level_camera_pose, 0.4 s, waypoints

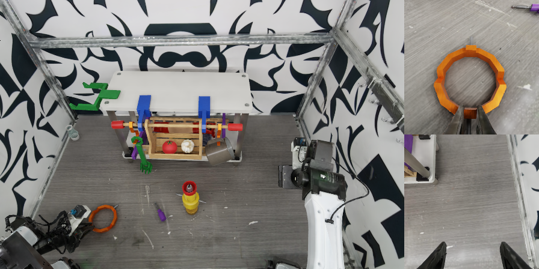R 276 666 380, 5 82 57, 100 -1 -8, 65. L -403 858 287, 48 68 56, 75 1 -66, 16. Camera 889, 0 77 63, 100 1 0
R569667345505582557600499492065 L399715322548568556575501434016

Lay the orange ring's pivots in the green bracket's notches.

R569667345505582557600499493065 L399702323548567556576500435000
